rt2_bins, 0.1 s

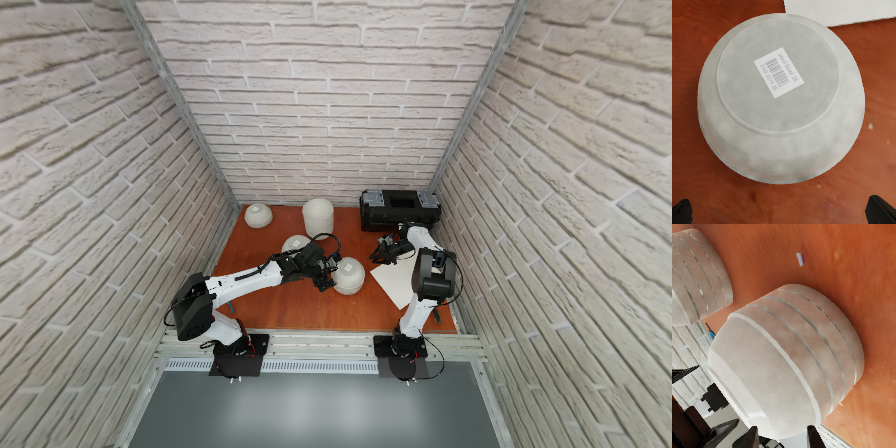R 315 -218 123, -6 77 -63, -29 -62 -73, 24. L 237 -29 135, 27 -57 -78, -91 -42 -1, 93. Camera -112 -50 877, 64 0 -77, 1 -100 1

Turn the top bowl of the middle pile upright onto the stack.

0 126 133 119 128 130 127 188 128 127 116 131 130 128 0
